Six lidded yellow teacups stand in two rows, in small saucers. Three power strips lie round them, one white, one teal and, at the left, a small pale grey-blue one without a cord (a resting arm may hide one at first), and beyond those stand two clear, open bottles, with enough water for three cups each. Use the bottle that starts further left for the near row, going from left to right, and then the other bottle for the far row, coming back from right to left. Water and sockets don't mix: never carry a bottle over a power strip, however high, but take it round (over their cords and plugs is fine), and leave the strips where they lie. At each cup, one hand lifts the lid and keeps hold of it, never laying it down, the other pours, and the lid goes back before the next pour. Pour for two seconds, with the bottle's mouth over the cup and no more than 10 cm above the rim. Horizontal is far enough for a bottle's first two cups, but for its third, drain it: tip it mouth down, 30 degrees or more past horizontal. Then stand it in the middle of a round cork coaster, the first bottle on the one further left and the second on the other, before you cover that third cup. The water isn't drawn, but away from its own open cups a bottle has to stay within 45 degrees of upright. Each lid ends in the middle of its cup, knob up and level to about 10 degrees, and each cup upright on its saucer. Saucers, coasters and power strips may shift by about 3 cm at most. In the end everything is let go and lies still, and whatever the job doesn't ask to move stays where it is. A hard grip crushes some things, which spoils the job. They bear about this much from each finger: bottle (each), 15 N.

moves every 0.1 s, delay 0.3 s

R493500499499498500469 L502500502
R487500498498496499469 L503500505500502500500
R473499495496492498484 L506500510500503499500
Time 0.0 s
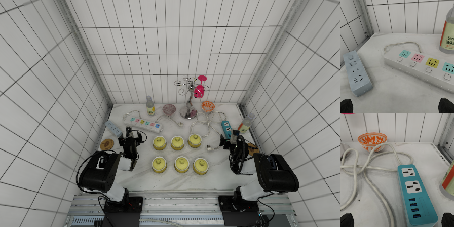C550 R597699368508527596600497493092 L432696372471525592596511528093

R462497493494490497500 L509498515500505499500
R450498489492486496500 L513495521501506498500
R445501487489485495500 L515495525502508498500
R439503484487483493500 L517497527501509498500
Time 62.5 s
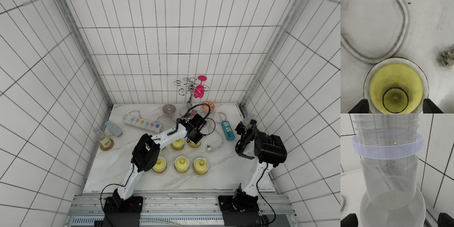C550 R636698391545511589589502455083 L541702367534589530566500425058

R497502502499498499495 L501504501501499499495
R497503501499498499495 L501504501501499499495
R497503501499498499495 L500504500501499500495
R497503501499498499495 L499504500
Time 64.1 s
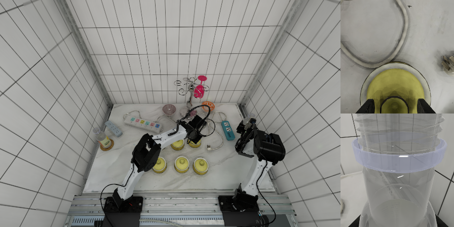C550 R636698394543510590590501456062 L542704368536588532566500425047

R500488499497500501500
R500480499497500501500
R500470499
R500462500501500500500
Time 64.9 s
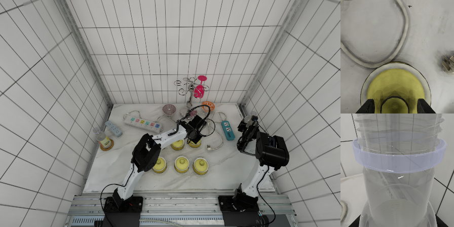C550 R636692393543512589590501456062 L542704368536588532566501425047

R500487500
R500485500
R500484500503500499500
R500484500503500499500
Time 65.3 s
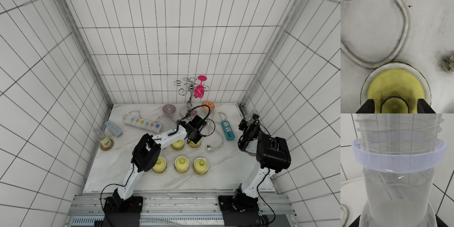C550 R636689394543512589590501456062 L542704368536588532566501425047

R500485500503500499500
R500489501
R500495501
hold
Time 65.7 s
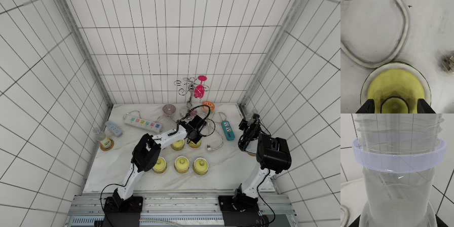C550 R636687393543511589590501456062 L542704368536588532566501425047

hold
hold
hold
hold
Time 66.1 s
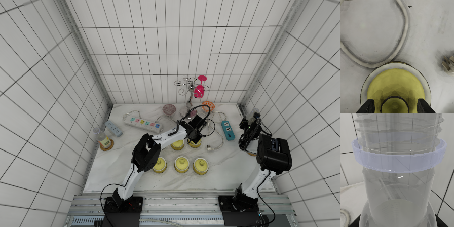C550 R636685394543510590590501456062 L542704368536588532566501425047

R501503493497500501500 L500500500500500500495
R502506486493501502500 L500500500500500500495
R503507472489502504500 L500500500500500500495
R502511460485502505500 L500500500500500500495
R499515449483501506500 L500500500500500500495
R496517444482501506500 L500499500500500500495
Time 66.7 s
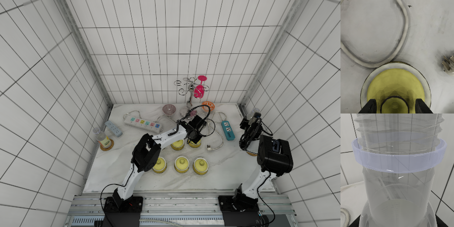C550 R636684392544511589590501456062 L542704368536588532566501425042

R489518441482499506500 L500500500500500500495
R484518441482497505500 L500500500500500500495
R475518445484494504500 L500499500500500499495
R468519449485492504500 L500499500500500499495
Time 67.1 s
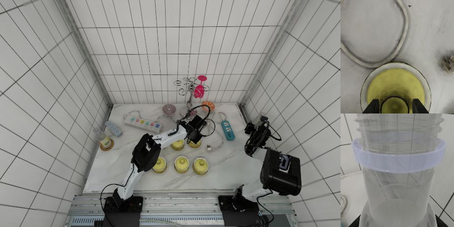C550 R637680377546521586588499453062 L542704368536588532566501425035

R458522457486488502500 L501499500500500499495
R453522462487485501500 L502497501500500499495
R447522473489480498500 L502496502500500499495
R441522482490475497500 L502496502501500499495
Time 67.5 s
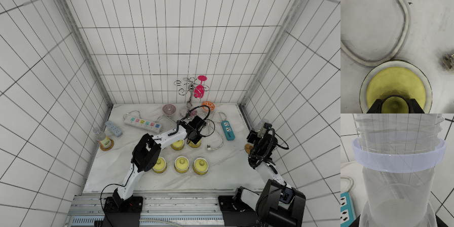C550 R632675362543526586590496456062 L541705367535588532566501425030

R437523492490471495500 L502496502501500499495
R435523498490468493500 L502497502501500499508
R433523505490465492500 L502494502
R433523509491463491500 L502492502
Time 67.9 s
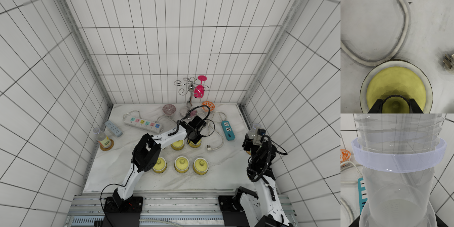C550 R618673352530526592595490471062 L541705367535588532566501425028

R433522515491462490500 L502481502
R434518519493461489500 L501472502
R437511523495461488500 L493464495
R439505525499461488500 L484461487
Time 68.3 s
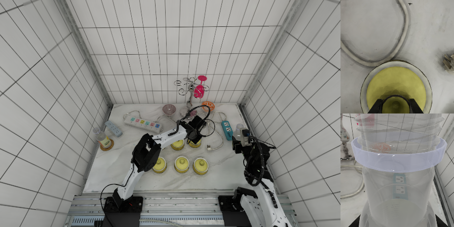C550 R597675353497531595597480510062 L542704367535588532566501425028

R442503526502462489500 L466465471
R444505525503464490500 L454471460
R449508521503468491500 L446482453
R452508518503471492500 L449487455
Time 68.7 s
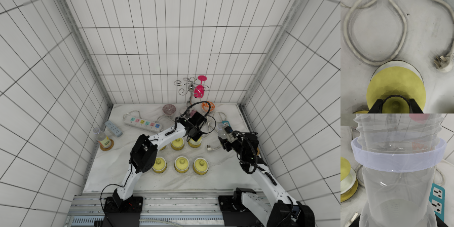C550 R579682360466542584584473548062 L540694366537587533567501425028

R461507513503477495500 L462494466
R469508509501483497500 L473497476
R480508503500489499500 L489501490
R487507500499493500500 L497505496
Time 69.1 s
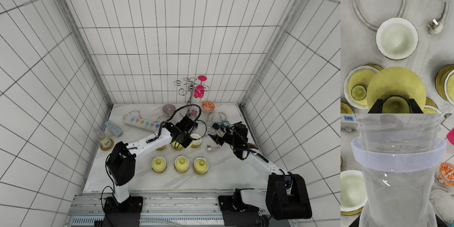C550 R565683368446546571563465570062 L522686351535588532567501425028

R491506499499495500500 L501505500
R492505499499496501500 L501506501
R493506499498497501500 L501506500
R493506499498497501500 L501506500
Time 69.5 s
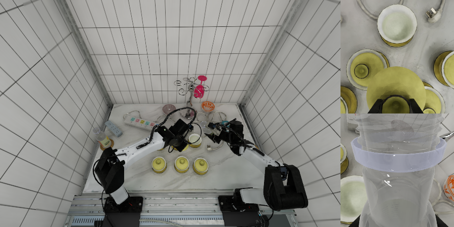C550 R561684369441546567555463575062 L517684346536588533567501425028

R494505500498497501500 L501505500
R496503500 L501503500
R498500500 L501502500
L500502500
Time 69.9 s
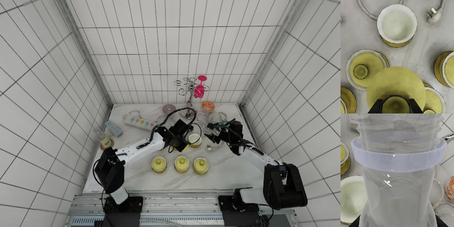C550 R560685369440547565554464576062 L517685346536587533567501425028

L500502500
hold
hold
hold
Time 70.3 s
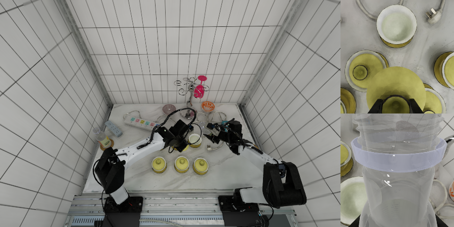C550 R559685369439547564553464577062 L518685346536587533566501425028

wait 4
R501505501503499492500
R502510503506498484500
R506515505509497473500
R511520507511497466500
R516521509512497461500
R519521510513497458500
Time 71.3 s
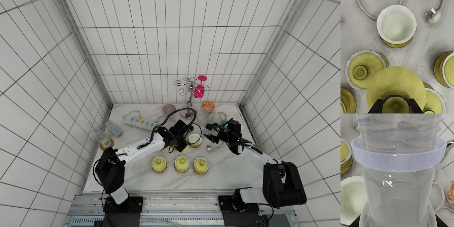C550 R558685370440548564548457577062 L518685346536587533566501425028

R521518511513497456500
R521515511513498456500
R521512511513498457500
R521510510512498459500
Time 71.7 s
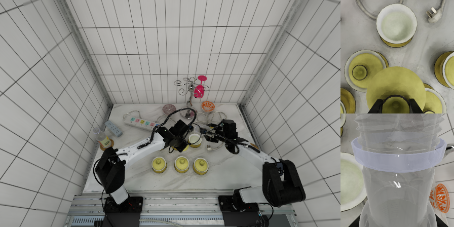C550 R560689372454556568524434571062 L518685346536587533566501425028

R519507509510499463500
R516504508510500468500
R513502507508501475500
R511502506507501481500
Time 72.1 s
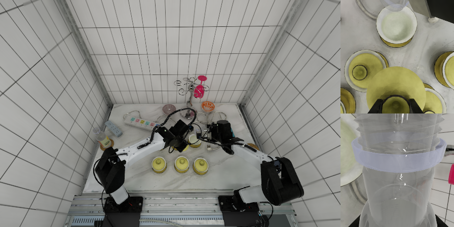C550 R562691375472561574491422562062 L518685346536587533566501425028

R510503504504502488500
R508503502502503493500
R507504501501503496500
R506505500500503497500
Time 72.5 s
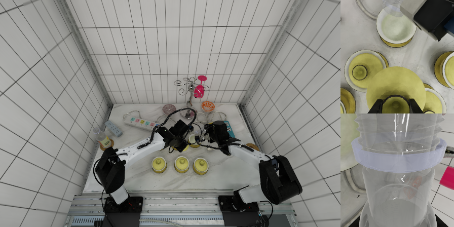C550 R563691376482561578472421555062 L518685346536587533566501425028

R507505500500503497500
R507505500500503498500
R506505500500503498500
R505505499500502498500
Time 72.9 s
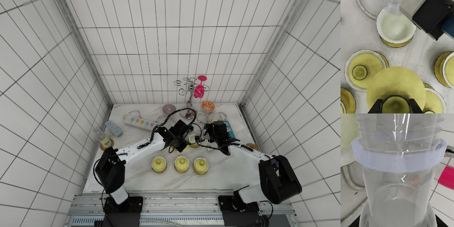C550 R563691377484560578470421554062 L518685346536587533566501425028

R505505499
R503505498
R502505497
R502504498
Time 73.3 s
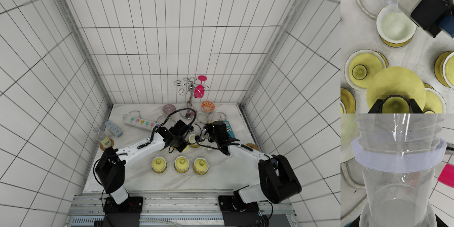C550 R564691377486559579469421554062 L517685346536588532566501425028

R501502499
hold
hold
hold
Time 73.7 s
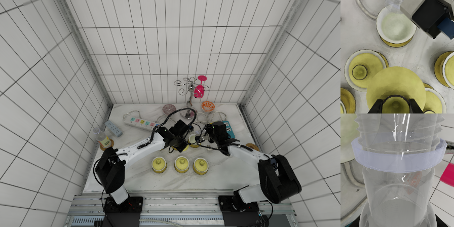C550 R565692377487560579469422554062 L518685346536587533566501425028

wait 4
R496501498497500507500
R492502495494499513500
R488502493490499523500
R486501491486499530500
R484497489482499536500
R481492488480499540500
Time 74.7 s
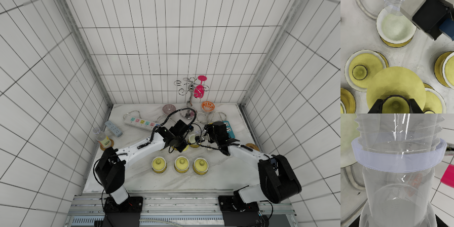C550 R564692376483561578473422556062 L518685346536587533566501425028

R478486488478498542500
R476483486475497543500
R480482485472495543500 L505502505
R485482484468494543500 L511503510499500501500
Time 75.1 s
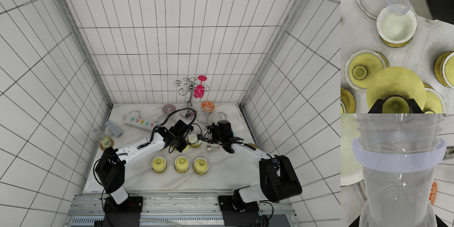C550 R562694374465564568497427568062 L518685346536587533566501425028

R500481489466496542500 L526506523
R512479493466497542500 L536509532
R524480499468498538500 L544514540
R529483500470498535500 L546517541
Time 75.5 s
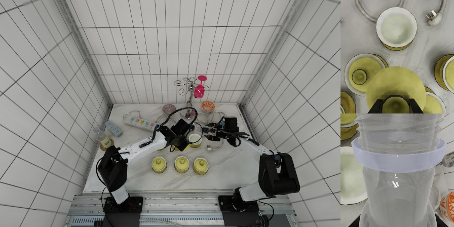C550 R561691373441560553521448583062 L520686349536588532566501425028

R523484498474495528500 L537518534
R517483495479493523500 L527518525
R507481491484490517500 L511520511
R501480488487488514500 L504521505
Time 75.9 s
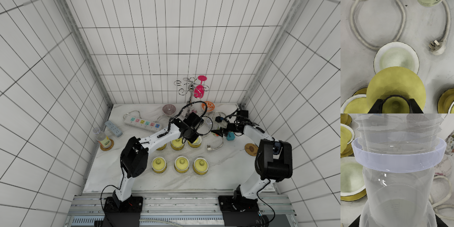C550 R573688378425552541537480591062 L536690363536587533566501425028

R495481487490487511500 L499523501
R493482486491487509500 L499525501
R492483486494487506500 L499528501
R492483488496488504500 L499526501
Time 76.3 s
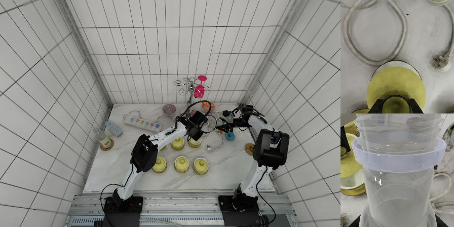C550 R579685382418548531531493595062 L542695367535588532566501425028

R490484489497490503500 L500521502
R490487490497491502500 L500517502
R490490490497493502500 L500514502
R489492492496494502500 L499513501
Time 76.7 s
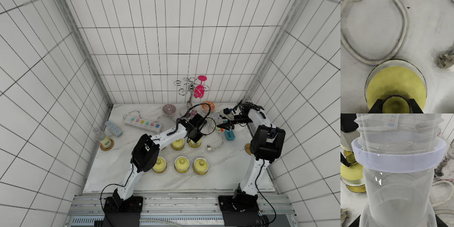C550 R579682383415548521519491598062 L541701367535588532566501425028

R491494490494496503500 L498513501
R492495491494498503500 L498512500
R493495490493499504500 L498511500
R493496490493499504500 L498511500
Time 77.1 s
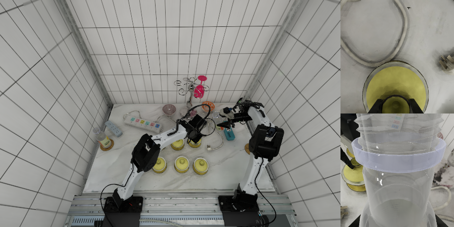C550 R579680384415549518513487598062 L542702367536588532566501425028

R493495490493499504500 L497511500
R493495491493499504500 L497510500
R494496492493499503500 L498506500
R495496494495500503500
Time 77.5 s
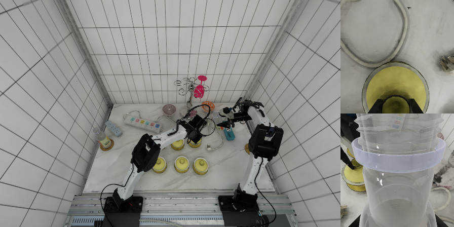C550 R578680384415549517512487598062 L542703367536588532566501425028

R497496496497500503500
R498497497498500502500
R499497499
R499498500
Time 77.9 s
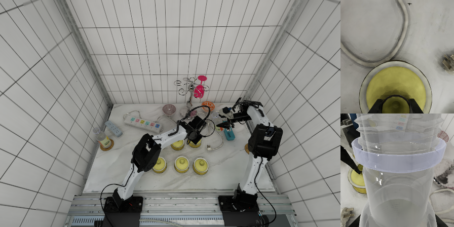C550 R577680382414549514511491599062 L542705367535588532566501425028

R500498501
R500499501
hold
hold
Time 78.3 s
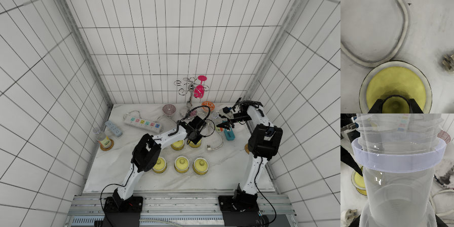C550 R577679381413548513511494599062 L542705367535588532566501425028

hold
L499501499500500500518
L499501499500500500518
L500499500500500500511
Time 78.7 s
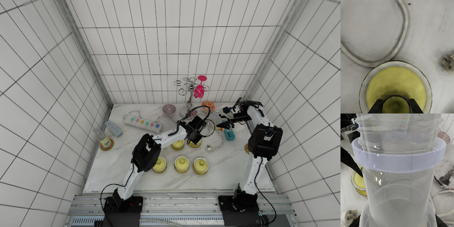C550 R577679381413548513511493599062 L542705367535588532566501425028

L502495502
L502495502
L502495502
L502490502501500499517
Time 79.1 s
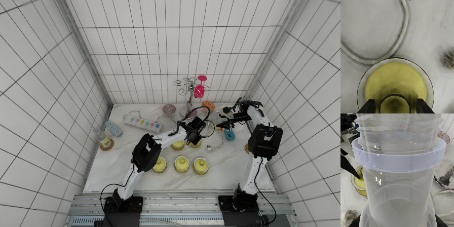C550 R577679381413548513511493599062 L541706367534589531566501425045

L502485502501500499517
L499476501501499499509
L495470499
L483468497500498500500
L473464495501497500500
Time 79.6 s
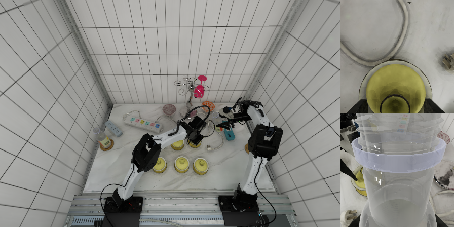C550 R577679381413548513511493599062 L542704367535588532566501425061

L461464494501495499500
L452468494502493498500
L449479493501493499500
L451488494502493498500
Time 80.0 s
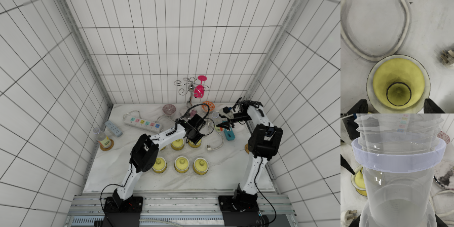C550 R577679382413548513511493599062 L538700366534589532567501426061

L458495496502493498500
L462498497503494497500
L475501500504496496500
L483505501504497496500
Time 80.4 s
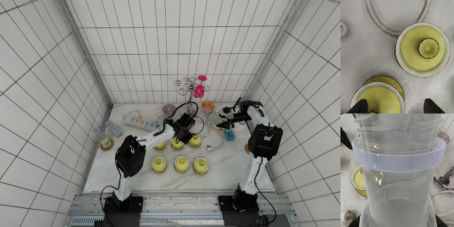C550 R577679382413548513511493599062 L521696363530590533573501431061

L494507503504499496500
L500508503504500496500
L502504504504500496493
L502503503504500496493
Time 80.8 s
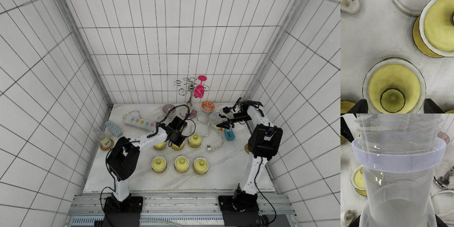C550 R577679382413548513511493599062 L511701362528590534576501435061

L502500503503500497495
L501499502
L501496502
L500497501
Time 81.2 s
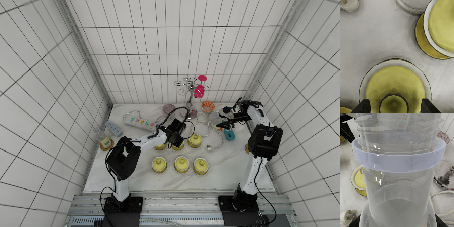C550 R577679382413548513511493599062 L511705362529589536576501435055

L499497500
L499498499
L499497499
L500496500
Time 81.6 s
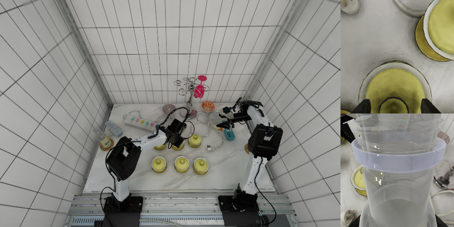C550 R577679382413548513511493599062 L512705363530588537576501435055

L500495500
L500495500
L501496500
L501497500
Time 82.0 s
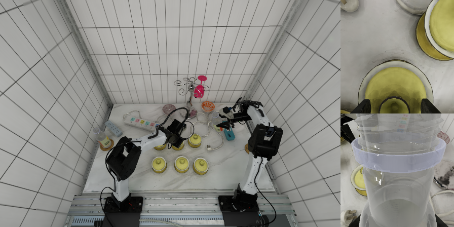C550 R577679382413548513511493599062 L511705363530588537577501436055

hold
hold
hold
R496500503502500499500 L500500500500500500467
